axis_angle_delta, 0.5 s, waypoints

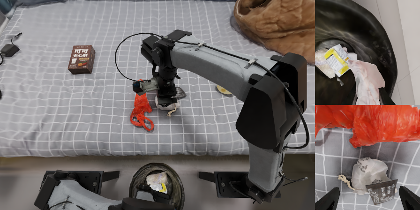R 322 -18 623, -3 8 -100, 99 17 -2, 92. L -130 18 304, -44 -16 -88, -87 31 38, 27. Camera 57 -3 1113, 41 1 -91, 0 -100 -1

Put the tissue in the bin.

right position: 0.0 0.0 0.0; rotation: -0.19 0.20 0.96 0.1; gripper: 9.2
left position: -0.1 -0.1 -14.5; rotation: -0.13 -0.98 0.16 0.7; gripper: 2.3
